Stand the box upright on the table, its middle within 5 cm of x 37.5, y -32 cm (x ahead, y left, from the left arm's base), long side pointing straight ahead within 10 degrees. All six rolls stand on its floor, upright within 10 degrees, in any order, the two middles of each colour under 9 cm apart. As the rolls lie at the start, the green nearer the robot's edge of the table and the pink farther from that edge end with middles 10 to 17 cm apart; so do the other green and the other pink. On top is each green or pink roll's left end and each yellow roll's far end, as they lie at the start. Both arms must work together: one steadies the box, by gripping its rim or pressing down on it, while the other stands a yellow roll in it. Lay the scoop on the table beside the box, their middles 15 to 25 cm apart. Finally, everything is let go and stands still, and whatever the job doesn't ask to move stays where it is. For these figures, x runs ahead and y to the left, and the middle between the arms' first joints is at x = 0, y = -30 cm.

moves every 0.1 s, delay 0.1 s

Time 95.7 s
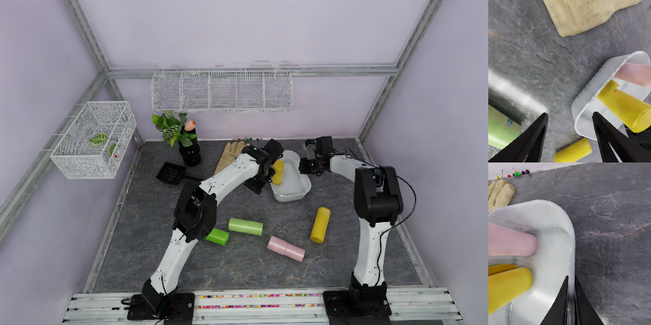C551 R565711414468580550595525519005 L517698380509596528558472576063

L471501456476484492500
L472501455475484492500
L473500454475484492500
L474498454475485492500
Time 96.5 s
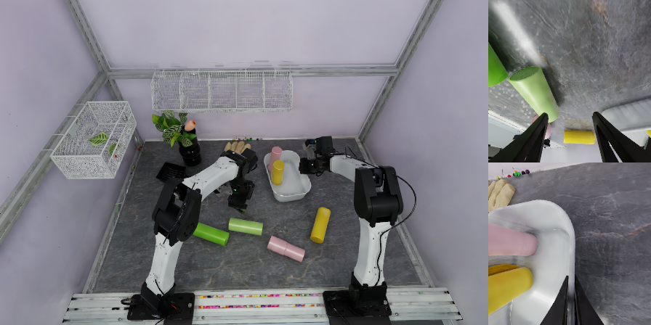C551 R565711414468580550595525519005 L503705360520598491532503595063

L484493468484491495500
L486492475487492496500
L488490478489493497500
L490489478490494497500
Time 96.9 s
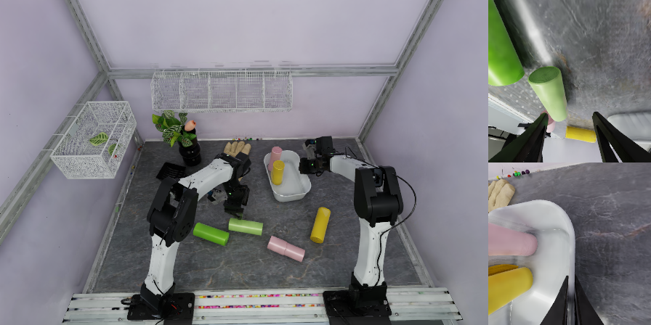C551 R565711414468580550595525519005 L500707354525595481526512596063

L490489478491494498500
L489489479491494498500
L490489481492494498500
L490490482492495498500
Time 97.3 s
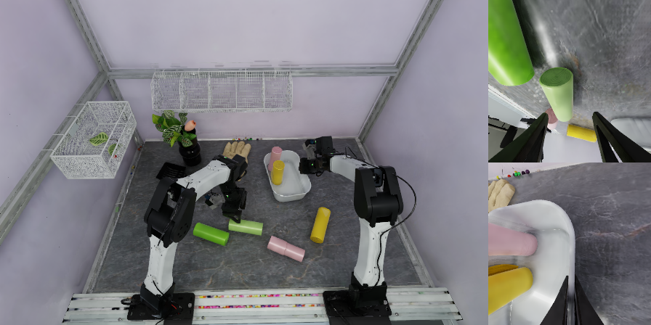C551 R565711414468580550595525519005 L499708351528593476522518596063

L490490482492495498500
L492489484493496498500
L493488486495496499500
L495487488496497499500
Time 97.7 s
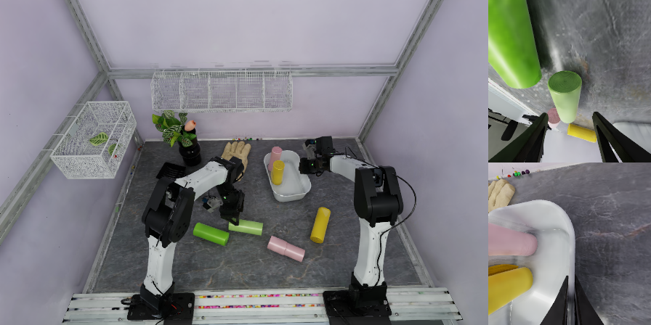C551 R565711414468580550595525519005 L497709349530592473520522596063

L495487489496497499500
L495488489496498500500
L494488489496498500500
L494489490496498500500
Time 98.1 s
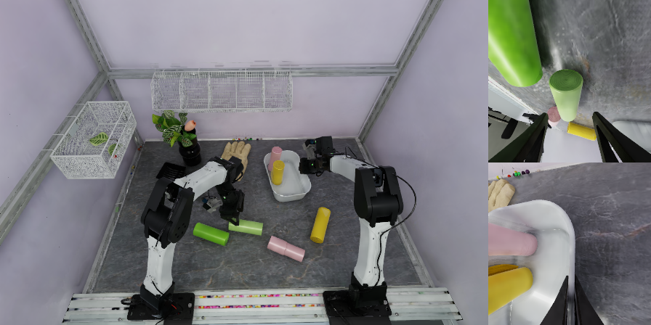C551 R565711414468580550595525519005 L498708348531591473519522596063

L495493491496498501500
L496498493497499501500
L498501495
L499501497
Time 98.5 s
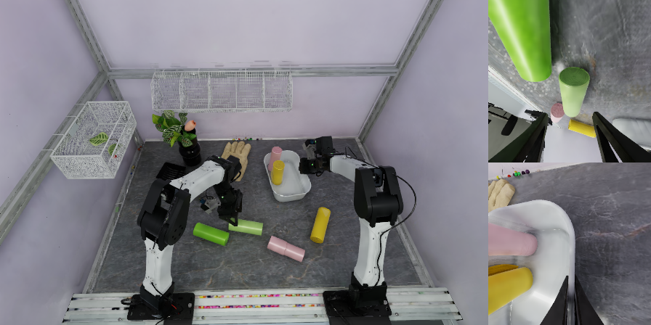C551 R565711414468580550595525519005 L496705346531590471518524595063

hold
hold
hold
L503505504502500499504
L506510506503500499500
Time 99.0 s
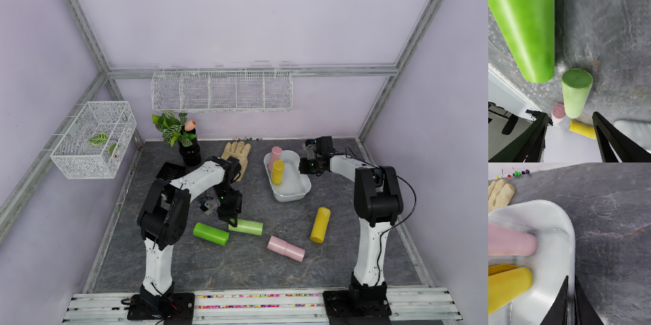C551 R565711414468580550595525519005 L496705346531590470517525595063

L508522506504500498500
L510532506504501498500
L509537503502501499500
L510538502
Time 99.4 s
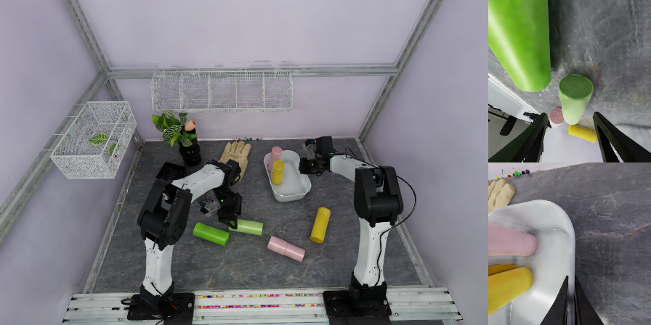C551 R565711414468580550595525519005 L496710345532591472517524596065

L508533500500501501500
L506527499
L505518501499501501500
L503514501
